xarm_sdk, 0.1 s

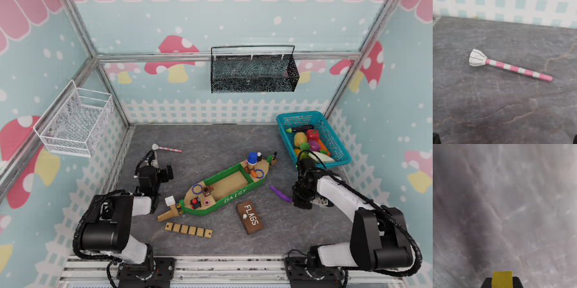R 240 -289 54, 11 -1 -99, -96 26 -11, 12. L 392 310 100, 92 7 -38, 10 -99 4, 93. Camera -118 47 886, 63 0 -78, 0 -100 0
right.set_servo_cartesian([239.6, -289.4, 54.2, -173.6, 1.1, -104.8])
right.set_gripper_position(111)
left.set_servo_cartesian([392.4, 310.4, 100.3, 174.1, -67.6, 10.9])
left.set_gripper_position(850)

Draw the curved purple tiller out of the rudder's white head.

right.set_servo_cartesian([212.3, -297.4, 34.1, -180.3, 0.8, -107.0])
right.set_gripper_position(0)
left.set_servo_cartesian([392.5, 310.4, 100.5, 174.1, -67.7, 11.0])
